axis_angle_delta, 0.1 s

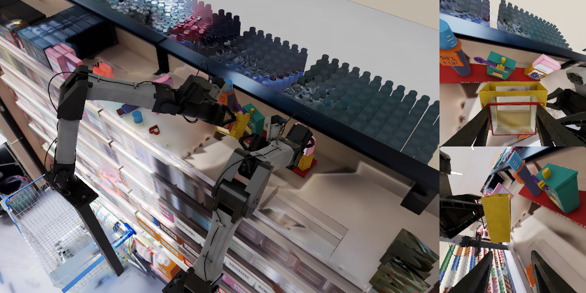R 446 -117 171, 12 92 -38, 60 -37 -70, 61. L 466 -9 213, 74 -34 -58, -13 -92 37, 65. Camera -190 -532 1023, 50 42 -75, 64 -77 0

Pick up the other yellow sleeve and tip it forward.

right position: -0.1 0.2 0.7; rotation: 0.13 -0.96 0.26 1.6; gripper: 6.2
left position: -0.1 -0.8 -1.5; rotation: 0.01 -0.96 -0.28 0.4; gripper: 2.3
